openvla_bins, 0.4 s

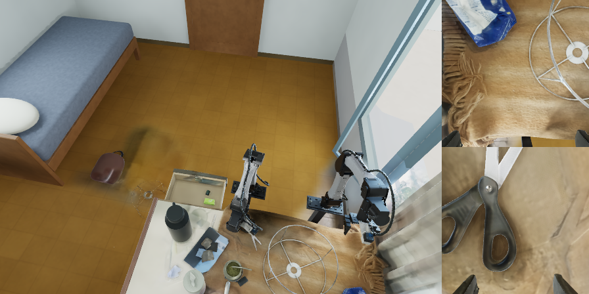R 106 435 1475, 11 65 75, -67 61 -42, 63. L 605 391 1196, -10 89 44, -97 -18 14, 93. Camera 1500, 0 -59 -81

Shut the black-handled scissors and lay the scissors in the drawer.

128 128 128 128 128 128 171 128 128 128 128 128 128 255
